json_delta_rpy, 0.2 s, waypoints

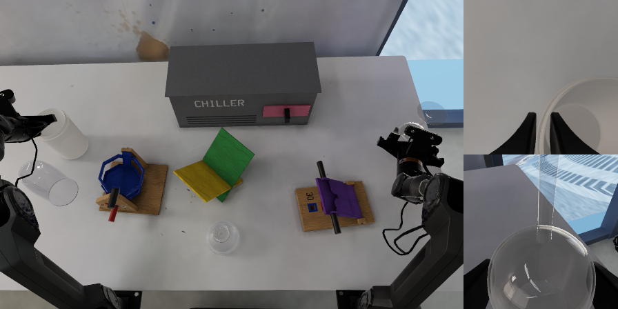R 445 -484 59, 84 -38 -39, -42 -91 -1, 74. L 448 555 131, 51 22 -83, 39 -92 0, 11. Camera 6 -18 852, 44 4 -90, 1 -100 -4

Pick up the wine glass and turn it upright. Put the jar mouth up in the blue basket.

{"right": {"position": {"x": 0.9, "y": 0.1, "z": 38.8}, "rotation": {"roll": -0.7, "pitch": -1.3, "yaw": 0.0}, "grip": 0.65}, "left": {"position": {"x": -1.0, "y": 1.2, "z": 37.3}, "rotation": {"roll": 0.4, "pitch": -0.3, "yaw": 0.4}, "grip": 0.01}}
